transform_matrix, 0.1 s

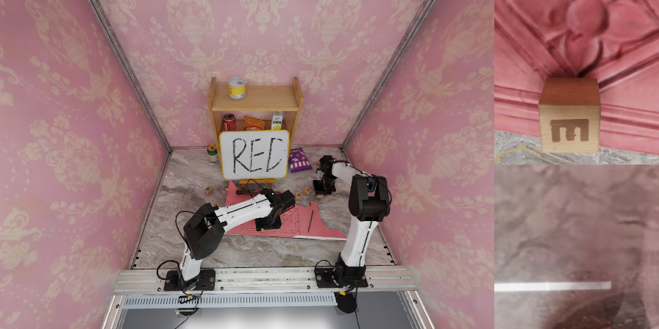R 384 -319 18, 0 0 -100, -4 -100 0, 28. L 187 -13 90, -1 0 -100, 10 -99 0, 53. Camera -92 69 894, 62 0 -79, -1 -100 -1
right matrix: 0.999 -0.041 -0.004 0.384 -0.041 -0.999 -0.003 -0.319 -0.004 0.003 -1.000 0.018; gripper: 0.028
left matrix: 0.994 0.105 -0.007 0.187 0.105 -0.994 0.001 -0.013 -0.007 -0.001 -1.000 0.090; gripper: 0.053

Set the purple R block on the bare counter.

right matrix: 0.999 -0.048 -0.011 0.383 -0.048 -0.999 -0.004 -0.319 -0.011 0.004 -1.000 0.015; gripper: 0.012
left matrix: 0.995 0.103 -0.006 0.187 0.103 -0.995 0.011 -0.011 -0.005 -0.011 -1.000 0.090; gripper: 0.054
